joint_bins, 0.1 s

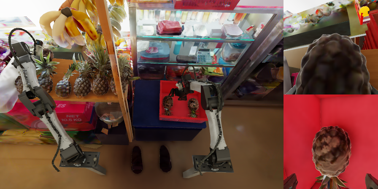R joints 8 153 107 -33 -26 13, 499 -221 518, 12 46 -88, 0 -89 -46, 93. L joints 32 134 137 -41 17 35, 556 668 861, 78 15 -60, -4 -96 -29, 80. Camera -154 16 1555, 55 2 -84, 3 -100 0

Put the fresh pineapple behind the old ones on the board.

128 128 128 128 128 128 255 128 128 125 129 128 129 109
